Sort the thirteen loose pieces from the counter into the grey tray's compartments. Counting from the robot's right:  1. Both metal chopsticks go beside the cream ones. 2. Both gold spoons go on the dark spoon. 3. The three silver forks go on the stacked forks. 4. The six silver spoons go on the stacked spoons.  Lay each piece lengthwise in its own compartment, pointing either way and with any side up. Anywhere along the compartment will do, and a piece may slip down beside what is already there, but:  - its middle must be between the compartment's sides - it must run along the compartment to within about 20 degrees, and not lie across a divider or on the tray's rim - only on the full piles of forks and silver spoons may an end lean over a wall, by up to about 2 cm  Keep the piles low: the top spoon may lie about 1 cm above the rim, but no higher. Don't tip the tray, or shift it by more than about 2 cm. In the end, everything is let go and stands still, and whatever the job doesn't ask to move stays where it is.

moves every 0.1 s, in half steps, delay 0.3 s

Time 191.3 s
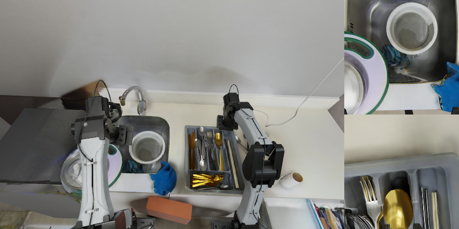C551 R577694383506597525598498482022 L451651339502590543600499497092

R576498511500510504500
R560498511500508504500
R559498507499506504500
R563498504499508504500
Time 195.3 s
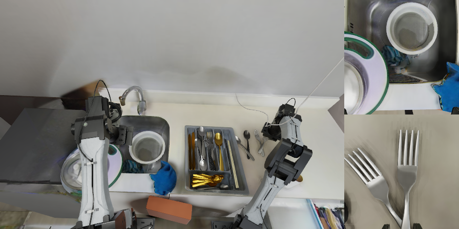C551 R639707377515597518583497444022 L451651339502590543600499497092

R501518496499498506500
R501518496499498506500
R501516496499498506500
R498514498
R498508500
R496504500
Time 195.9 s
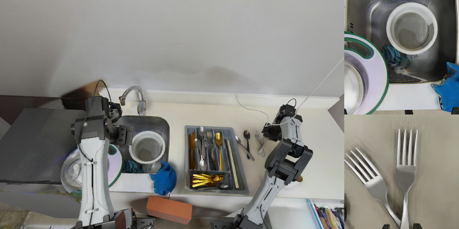C551 R639707377514597518583498444022 L451651339502590543600499497092

hold
hold
hold
R510512499498506498500
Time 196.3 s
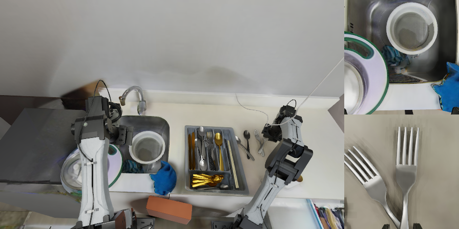C551 R639709376512598518583499444022 L451651339502590543600499497092

R522520497495512495500
R520532498498510496500
R514532500500508498500
R508528499500506500500
R504526498
R504518498
R504514498
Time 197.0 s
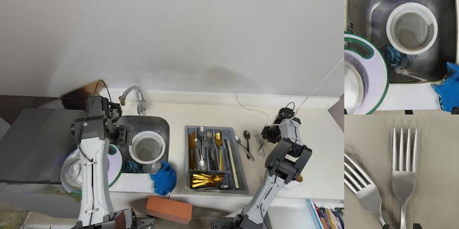C551 R640714377513598517582499443022 L451651339502590543600499497092

R504514500
R502518500
R502518498
R502516498
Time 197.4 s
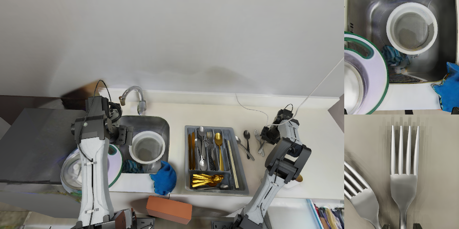C551 R641717377513598517582499443022 L451651339502590543600499497092

R502512498
R502508498
R502504498
hold
